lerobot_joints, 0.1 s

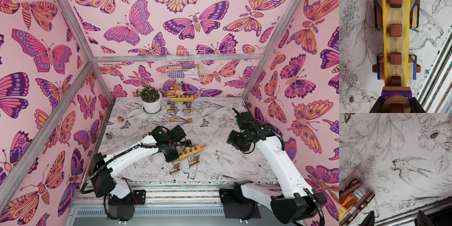R joints 10 65 71 -79 0 40, 215 -267 208, 26 5 -97, -48 -86 -17, 48. L joints -55 87 77 -67 2 16, 174 48 162, 9 -21 -97, -94 -34 -1, 30. Camera -121 59 908, 62 1 -79, -1 -100 -2
{"right_j1.pos": 10.1, "right_j2.pos": 65.3, "right_j3.pos": 71.0, "right_j4.pos": -79.5, "right_j5.pos": -0.1, "right_j6.pos": 40.0, "right_grip.pos": 53, "left_j1.pos": -54.8, "left_j2.pos": 86.8, "left_j3.pos": 76.8, "left_j4.pos": -67.3, "left_j5.pos": 2.5, "left_j6.pos": 15.6, "left_grip.pos": 33}

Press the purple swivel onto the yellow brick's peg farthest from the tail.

{"right_j1.pos": 10.1, "right_j2.pos": 65.3, "right_j3.pos": 71.0, "right_j4.pos": -79.5, "right_j5.pos": -0.1, "right_j6.pos": 40.0, "right_grip.pos": 54, "left_j1.pos": -54.9, "left_j2.pos": 87.1, "left_j3.pos": 77.4, "left_j4.pos": -67.4, "left_j5.pos": 2.5, "left_j6.pos": 15.7, "left_grip.pos": 0}
